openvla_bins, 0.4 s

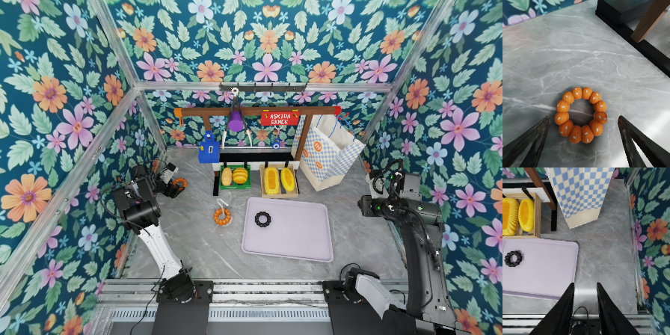R 400 129 730, -1 8 100, 100 1 1, 33. L -377 86 1041, 41 -2 91, 83 42 -36, 89. Camera 901, 1 -63 -78

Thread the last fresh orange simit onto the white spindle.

128 128 128 128 128 128 89 130 128 136 129 128 129 248
